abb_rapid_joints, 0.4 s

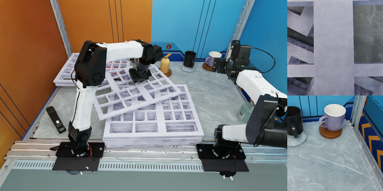R joints -8 55 43 -12 6 0, 334 -369 242, 89 -23 -39, -23 -97 4, 93. L joints -45 113 99 -69 -25 -70, 337 71 130, 38 22 -90, 45 -89 -3, 32. Camera -385 33 676, 74 0 -67, 1 -100 1
T_ROB_R: MoveAbsJ [-7.8,54.7,42.8,-11.5,6.3,0.0], vmax, fine, tool0;
T_ROB_R: g_MoveTo 93.0;
T_ROB_L: MoveAbsJ [-44.8,112.6,99.1,-68.9,-24.9,-69.6], vmax, fine, tool0;
T_ROB_L: g_MoveTo 32.0;

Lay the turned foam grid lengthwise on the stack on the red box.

T_ROB_L: MoveAbsJ [-34.1,110.4,95.9,-57.4,-20.4,-46.9], vmax, fine, tool0;
T_ROB_L: g_MoveTo 0.0;
